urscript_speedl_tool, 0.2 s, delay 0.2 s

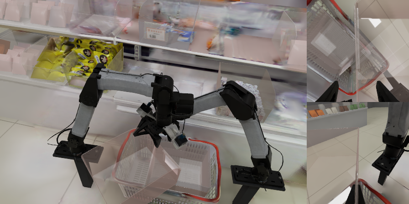R -43 681 598, -78 25 -57, -57 9 82, 3. L 67 654 537, 4 99 -15, -83 -5 -56, 60. Camera 1118, 3 64 76, 100 -4 0

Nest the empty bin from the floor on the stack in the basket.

speedl(in_tool([0.000, 0.000, 0.000, 0.00, 0.00, 0.00]), a=5) # right
rq_move(255) # right
speedl(in_tool([0.000, 0.000, 0.000, 0.00, 0.00, 0.00]), a=5) # left
rq_move(93) # left
